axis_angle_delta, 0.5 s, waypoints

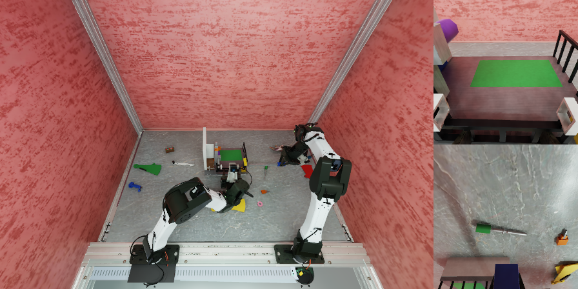R 399 -299 111, 0 34 -94, -100 -2 -1, 16. L 367 -21 84, 97 5 -22, 4 -100 -6, 58. Camera -126 56 892, 64 -1 -77, 0 -100 1

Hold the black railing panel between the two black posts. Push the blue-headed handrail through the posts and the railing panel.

right position: 0.0 0.0 0.0; rotation: -0.13 -0.51 -0.85 0.1; gripper: 0.0
left position: 1.2 -0.6 -0.3; rotation: -0.90 -0.42 -0.09 2.9; gripper: 1.8
